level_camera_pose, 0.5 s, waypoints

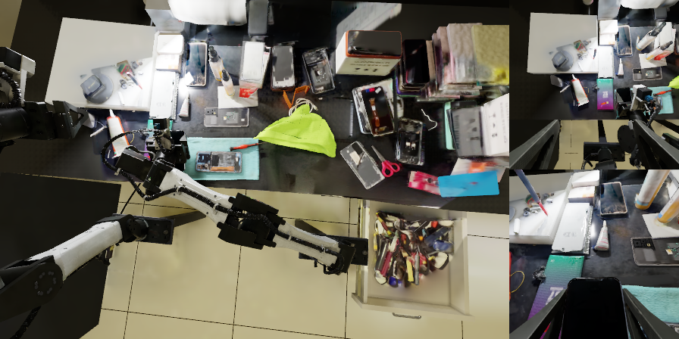R -292 695 194, -7 64 76, 100 9 2, 70. L -426 435 178, 4 87 48, 100 0 -8, 94. Camera 759, -4 99 13, 100 4 0
R427674299493564576600509502070 L393609294504587548600500492094

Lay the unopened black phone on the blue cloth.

R430686296501568573600498500028
